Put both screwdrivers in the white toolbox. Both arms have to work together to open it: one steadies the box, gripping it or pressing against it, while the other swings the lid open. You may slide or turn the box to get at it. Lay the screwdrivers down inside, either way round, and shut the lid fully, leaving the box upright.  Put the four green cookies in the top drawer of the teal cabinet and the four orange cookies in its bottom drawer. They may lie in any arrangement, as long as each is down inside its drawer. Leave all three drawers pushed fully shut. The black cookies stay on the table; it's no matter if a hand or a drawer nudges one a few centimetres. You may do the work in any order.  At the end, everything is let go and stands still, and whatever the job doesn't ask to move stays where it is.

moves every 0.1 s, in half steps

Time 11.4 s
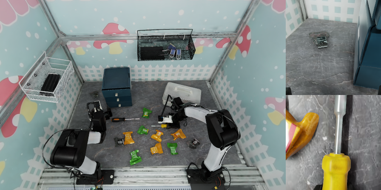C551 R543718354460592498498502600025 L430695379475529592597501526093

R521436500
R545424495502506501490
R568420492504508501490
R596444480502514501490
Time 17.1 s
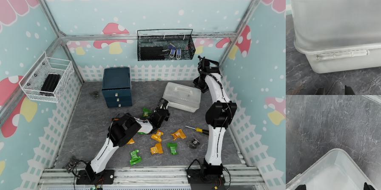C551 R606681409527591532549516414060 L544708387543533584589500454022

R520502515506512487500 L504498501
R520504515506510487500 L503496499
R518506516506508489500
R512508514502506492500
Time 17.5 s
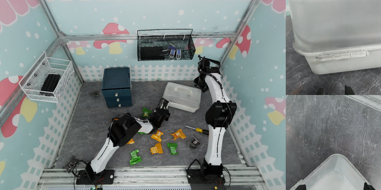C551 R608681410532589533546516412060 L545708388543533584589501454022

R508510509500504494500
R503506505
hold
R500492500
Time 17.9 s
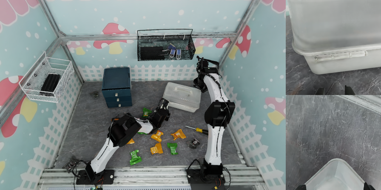C551 R609683411534588532545515412060 L545708387543533584589501454022

R501492498
R499494497
R499494497
R501494498
R499494497
R499494497
R501494498
R501512498 L503500511
R498530499 L507500523
R499542497493498502500 L513500538
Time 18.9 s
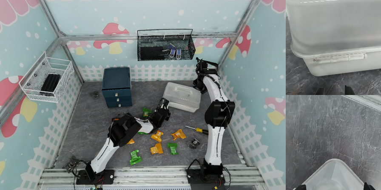C551 R609687410534589530545512411060 L546707388544532584589500454022

R499536502488498505500 L515502547
R500526508492498504500 L510508547
R499542504492500504500 L504512547
R495554490488500505500 L499514537496502505500
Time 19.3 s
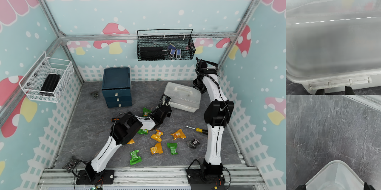C551 R609687411534589530545512411060 L549707395544531584589500454022

R493550487488500505500 L495514528496504505500
R492532487494502505500 L489512522497510503500
R490522484497506503500 L486510523497514503500
R482520459497516503500 L475508540499532502500
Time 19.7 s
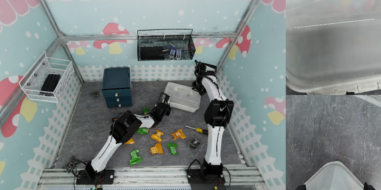C551 R609691411535589529542513410060 L548707397548533581586500449022

R471514432494524505500 L464508556499548502500
R460514414491528503500 L457506570499560502500
R452514412488530505500 L461504572502566501500
R460514433491524503500 L486500546503556499500
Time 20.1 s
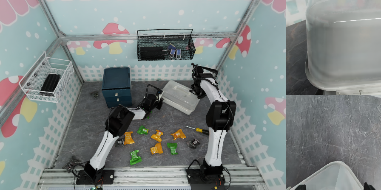C551 R605690402538589526530515406060 L539708411564534569574499432022

R473516447489518503500 L509500511503548499500
R485516460489512503500 L521500488500532500500
R492516466487506502500 L527500481500524500500
R493516468486502504500 L516502488500514500500
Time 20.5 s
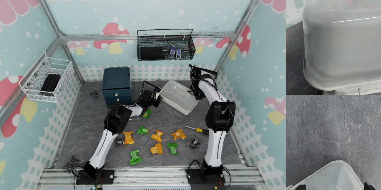C551 R603690401539588525524516404060 L539708412572534560564499423022

R493516468485500502500 L515502492501510498500
R493516470485498502500 L513500493501510498500
R493516470485498502500 L512500495501508498500
R493516470487498502500 L509498497501506498500
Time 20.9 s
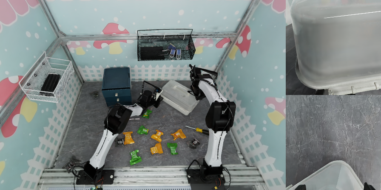C551 R603690400540589524523516404060 L540709411574534558562499421022

R492516472486498504500 L506496500
R492516479489498503500 L502496501
R494518486489498503500
R493516489491498503500
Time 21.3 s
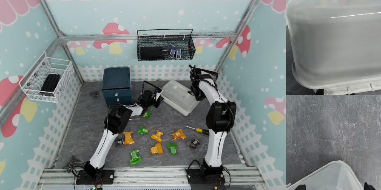C551 R603690398540589523523514404060 L540709411575534557561498420022

R493516489491498503500
R495516490491498503500
R497516491491498501500
R496516492493498502500
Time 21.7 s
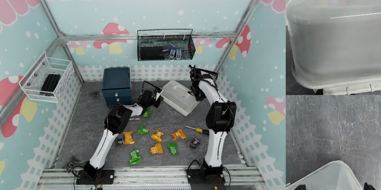C551 R603690398540589522523513404060 L540709411575534557561498420022

R497516495493498502500
R497514495495498503500
R497514495
R497514497
R497514497
R497514497
R497514497
R497514497
R497514497
R497514497
R506494506496498501532 L481498481502500501540
R516476516496498501532 L462498461502500501540
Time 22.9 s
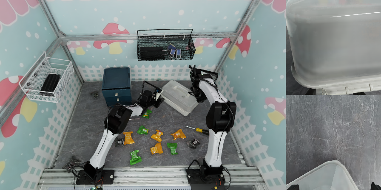C551 R603690396540590517524508403083 L539710409575534556561498420051

R521456532501498503517 L452488441500498500540
R527434546513500500500 L455452438503496497532
R527410542524500497500 L484390445511494493523
R525388539537498495500 L509358446514492490507
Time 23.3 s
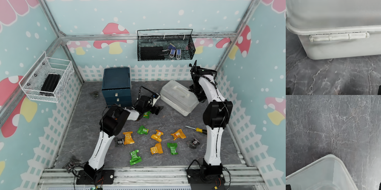C551 R602688396534593510527500404091 L534710399573538556562498421092

R528392538546492494500 L534366425511488491500
R530396543552486493500 L545396403506486495500
R532398544563470499500 L545448382498482499500
R531406548570454503500 L543482377494478500500
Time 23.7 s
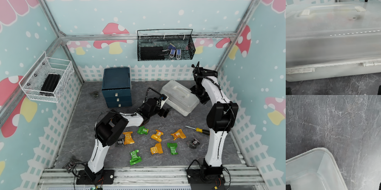C551 R602688390528595513538501408091 L545694382574532559562501422092

R530412558582432507500 L528504398494478500500
R530410572591418510500 L516504421496476499500
R525408581595406511500 L496490465499478496500
R522404584598400510500 L480478498500480494500
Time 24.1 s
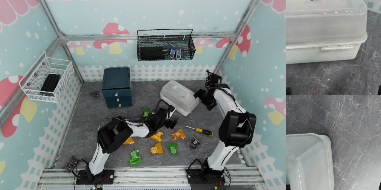C551 R603691384502594534565525429091 L552698367570536562565502424092

R516400583598398508500 L475472513500484492500
R513398573599398506500 L475474513500490494500
R511394564597400503500 L479474508500492494500
R514394557598402502500 L479476506500494494500
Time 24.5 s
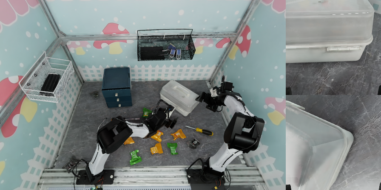C551 R603690385465580549581552472091 L551697368568535564568501427092

R515404553590416499500 L484478505500494494500
R517420547579426496500 L492486504
R517422545566452489500 L497498501
R520420544557472484500 L498506499
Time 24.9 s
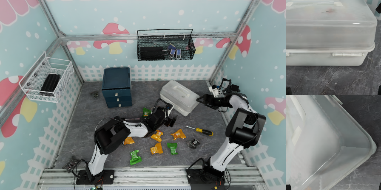C551 R601689385441565548577563509091 L549694368568532566570500429092

R524424543550488482500 L498508499
R532430546544496480500 L500506500
R537432549542500480500 L500504500
R539434548540502481500
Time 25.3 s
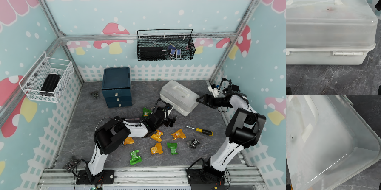C551 R601687386439562548576563516091 L549694368567533566570500429092

R537438547538504480500
R532450539533504483500
R521460532526502485500
R515472526520502490500
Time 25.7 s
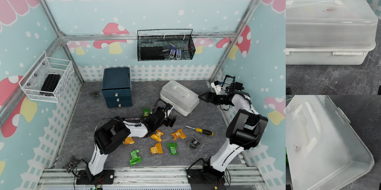C551 R604681389442560555579557522091 L549694368567533566570500429092

R512484521513502492500
R508494513508502496500
R505500506
hold
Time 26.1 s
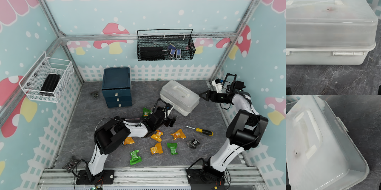C551 R605679391444558559581553525091 L549694368567533566570500429092

hold
R501504496
R499504496
R499504496
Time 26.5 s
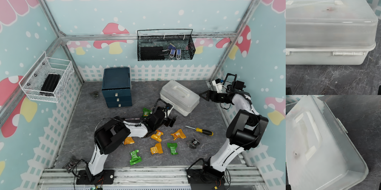C551 R605679392444558559581553525091 L549694368567533566570500429092

R499504497
R499506496
R499504497
R499504497
R489520507498482499500 L517516514506500494500
R482534517498466499500 L533530527514500488500
R470544537498454499500 L555550547523500480500
R455560542497448503500 L568556557529500474500
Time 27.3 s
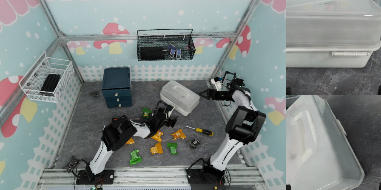C551 R606681396439559553579551534091 L554702372569527567570500429092

R432558544496460505500 L567532559530500470500
R414544548496470507500 L564502556530500470500
R418526533498482506500 L552472548527500473500
R433516527501490504500 L546462542521500479500
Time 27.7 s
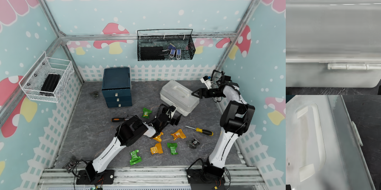C551 R594687402432560542573552545091 L563708381571512570570499429092

R451520501498496506500 L535472534515500486500
R457522484 L532490531511500493500
R473510485 L521506521507500498500
R480494491 L512514510
